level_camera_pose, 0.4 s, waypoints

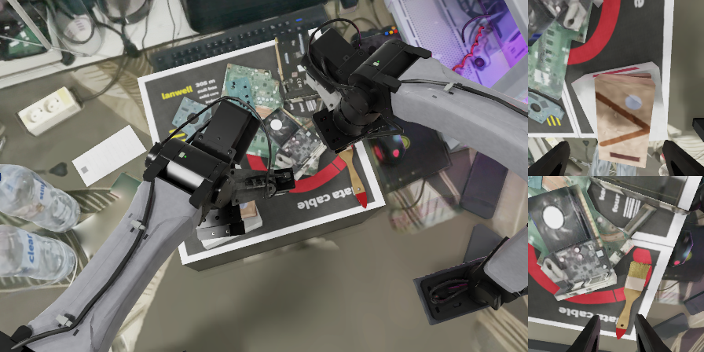R 127 739 273, -6 100 6, 88 3 48, 34. L -67 710 161, 4 99 14, 16 13 -98, 87. Camera 1038, 0 97 26, 100 0 0
R532685318494600506588503548034 L483677290504599514516513402087

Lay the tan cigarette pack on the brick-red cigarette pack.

R532685318493600506588503548034 L482666289510596525515523404088
